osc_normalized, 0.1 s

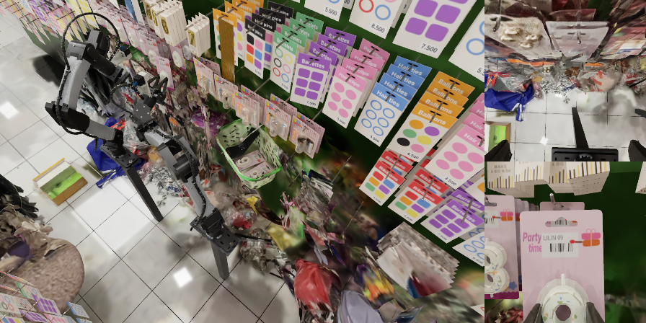R 240 141 1202, 94 18 30, 17 -98 5, 35. L 195 362 1111, 47 2 -88, 2 -100 -1, 93. Camera -260 -670 2002, 42 34 -84, 63 -78 0

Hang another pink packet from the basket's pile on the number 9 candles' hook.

[0.018, 0.020, 0.008, 0.006, -0.009, -0.018, 0.40, 0.000, 0.000, 0.000, 0.000, 0.000, 0.000, -1.00]
